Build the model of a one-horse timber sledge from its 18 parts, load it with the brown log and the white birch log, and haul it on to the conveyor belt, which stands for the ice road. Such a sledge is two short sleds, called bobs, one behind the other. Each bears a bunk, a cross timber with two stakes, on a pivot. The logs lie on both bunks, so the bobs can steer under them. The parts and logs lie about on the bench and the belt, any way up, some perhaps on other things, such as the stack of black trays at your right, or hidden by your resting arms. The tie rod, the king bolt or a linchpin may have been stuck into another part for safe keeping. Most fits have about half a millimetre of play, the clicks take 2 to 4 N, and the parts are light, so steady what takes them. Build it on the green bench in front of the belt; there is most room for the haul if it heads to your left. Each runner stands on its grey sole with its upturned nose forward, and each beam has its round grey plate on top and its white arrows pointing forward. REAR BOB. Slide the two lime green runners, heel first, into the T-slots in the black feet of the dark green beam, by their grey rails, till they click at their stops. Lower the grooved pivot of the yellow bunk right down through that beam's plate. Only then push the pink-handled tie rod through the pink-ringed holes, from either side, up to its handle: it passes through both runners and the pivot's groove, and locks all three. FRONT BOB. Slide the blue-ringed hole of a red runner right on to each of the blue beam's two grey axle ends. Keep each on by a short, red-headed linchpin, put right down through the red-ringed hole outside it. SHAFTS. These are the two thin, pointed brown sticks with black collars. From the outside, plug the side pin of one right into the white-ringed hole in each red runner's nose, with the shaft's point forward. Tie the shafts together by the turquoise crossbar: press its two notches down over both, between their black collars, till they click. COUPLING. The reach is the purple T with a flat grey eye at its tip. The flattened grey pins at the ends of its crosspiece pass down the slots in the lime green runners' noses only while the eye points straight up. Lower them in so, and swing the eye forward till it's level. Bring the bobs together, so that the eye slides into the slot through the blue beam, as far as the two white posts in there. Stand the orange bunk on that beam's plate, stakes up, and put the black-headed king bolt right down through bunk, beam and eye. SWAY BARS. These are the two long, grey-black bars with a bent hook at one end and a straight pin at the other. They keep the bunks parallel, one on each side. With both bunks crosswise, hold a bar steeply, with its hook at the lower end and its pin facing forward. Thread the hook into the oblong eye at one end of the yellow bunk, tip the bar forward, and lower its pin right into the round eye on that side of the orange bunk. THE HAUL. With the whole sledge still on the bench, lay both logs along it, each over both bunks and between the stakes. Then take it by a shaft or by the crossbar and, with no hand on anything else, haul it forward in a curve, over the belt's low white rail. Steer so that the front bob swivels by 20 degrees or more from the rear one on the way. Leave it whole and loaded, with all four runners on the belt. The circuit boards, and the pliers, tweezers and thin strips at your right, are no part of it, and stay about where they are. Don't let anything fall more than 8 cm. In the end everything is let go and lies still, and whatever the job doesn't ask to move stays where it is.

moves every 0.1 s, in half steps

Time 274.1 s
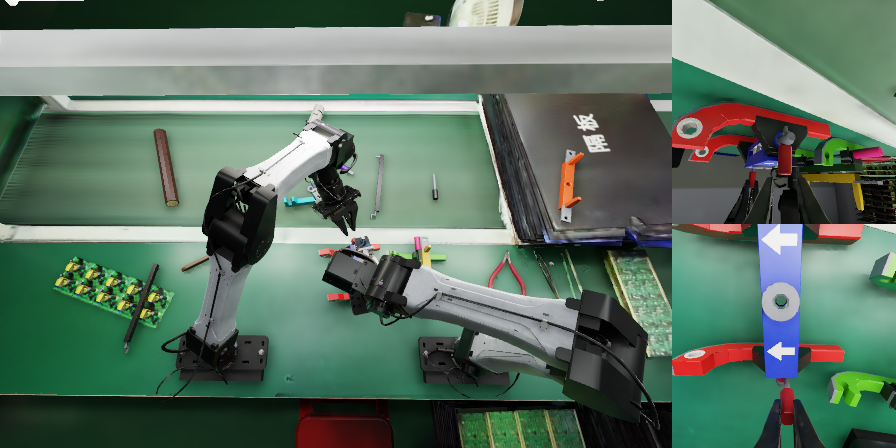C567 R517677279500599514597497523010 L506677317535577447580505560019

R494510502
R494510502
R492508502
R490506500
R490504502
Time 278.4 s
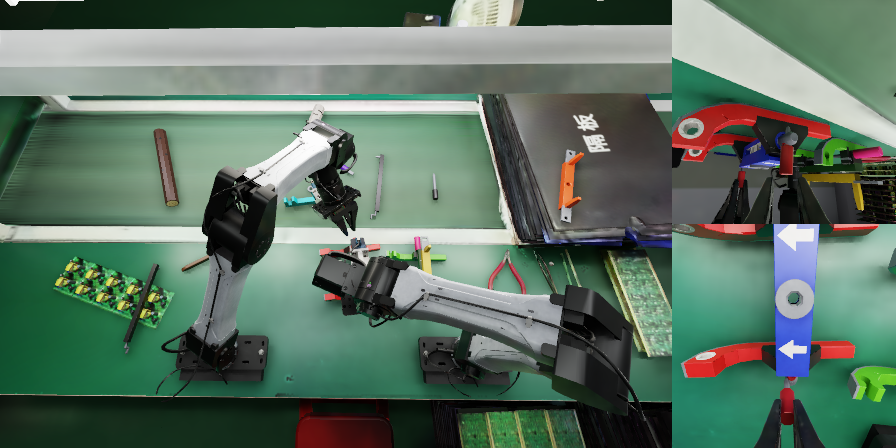C567 R512677278500599513599498516010 L506677317535577447580505560019

R510510506
R510510506
R510510506
R510510506
R510510506
R510508504
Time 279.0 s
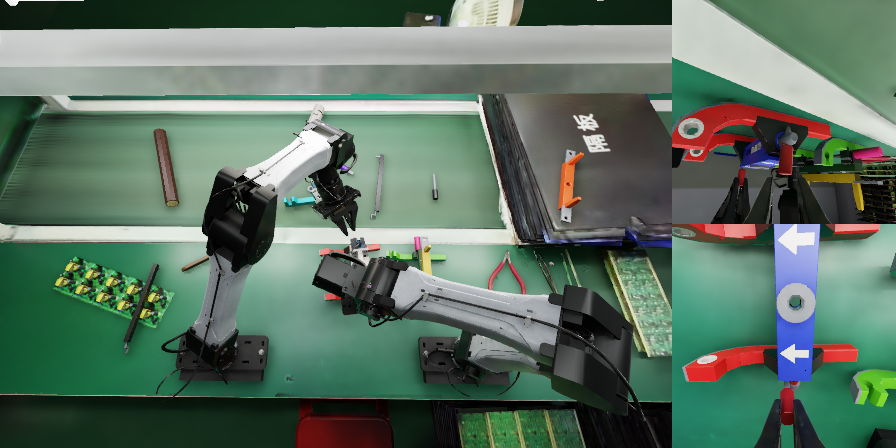C567 R512678278499599514599499515010 L506677317535577447580505560019

R510504502
R506502500
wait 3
R504494498500496496491
R506488498500494492491
R502482500500492494491
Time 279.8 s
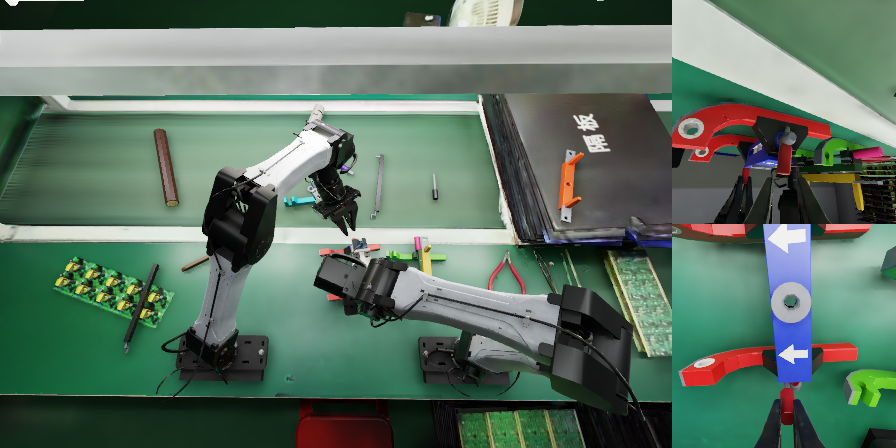C567 R514679278502599514599496516010 L506677317535577447580505560019

R496476502500492496491
R496478506500494500491
R500482508
R500490506
R498492504
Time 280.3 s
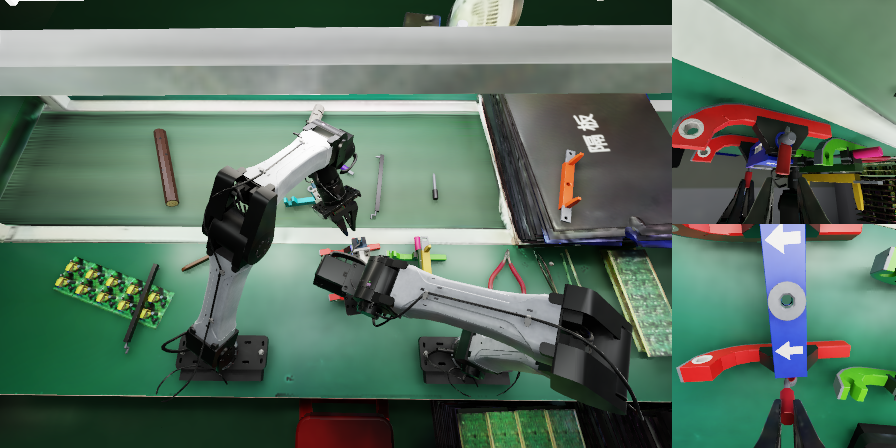C567 R515677278504599514598493518010 L506677317535577447580505560019

R496492502
R496492502
R496492502
R496492502
R496492502
R496492502
R496494500
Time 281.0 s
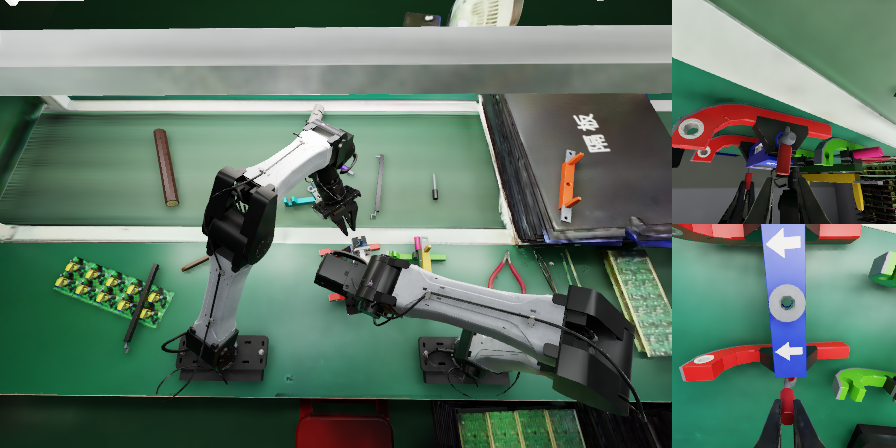C567 R515677279503599514598494519010 L506677317535577447580505560019

R496496500
hold
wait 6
R500500500500496502491
R502498500500492500491
R506500502500492500491
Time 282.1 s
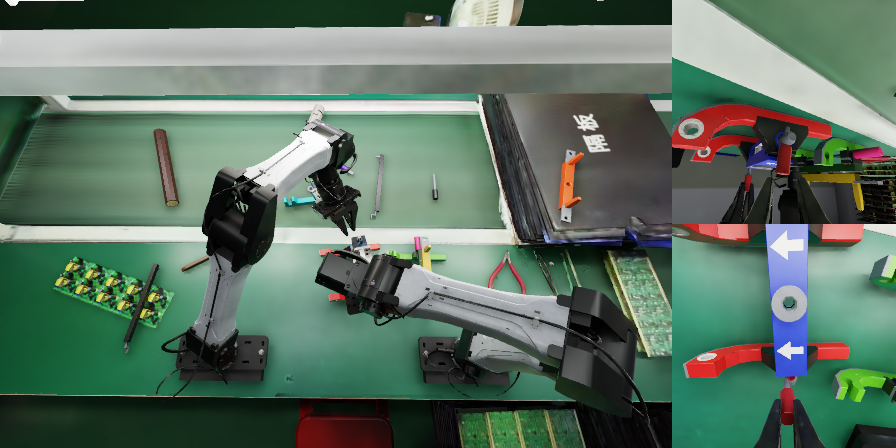C567 R515676279502599514598495521010 L506677317535577447580505560019

R508502500500492498491
R508504500
R508504498
R508506496
R508506496
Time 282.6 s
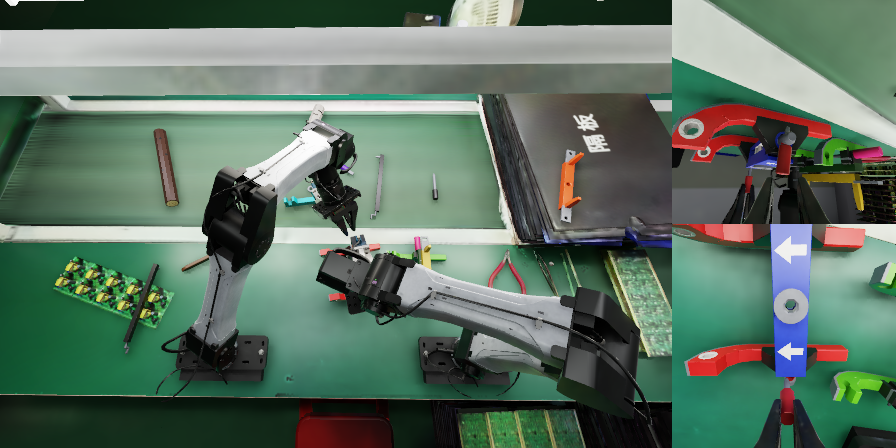C567 R515676279502599515597495523010 L506677317535577447580505560019

R508506496
R506504498
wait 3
R500502500
R498504502502498502491
R498506502
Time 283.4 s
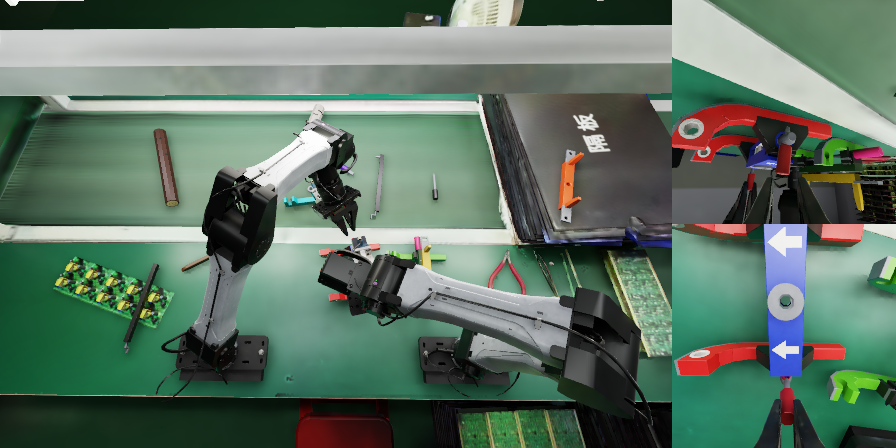C567 R516677279503599514597494524010 L506677317535577447580505560019

R498508500
R494506502
R494508502
R496512504
R500514502
